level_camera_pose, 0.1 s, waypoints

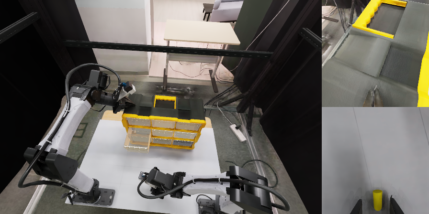R -22 833 157, -46 88 15, 31 0 95, 30. L -124 532 450, 78 57 25, 28 4 -96, 0. Camera 859, 2 77 63, 100 -2 0
R495708289454588515531500595030 L469633362578557525528504404000

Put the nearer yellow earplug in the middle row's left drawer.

R495711289456588514530500595030 L469635363576560523529501404000
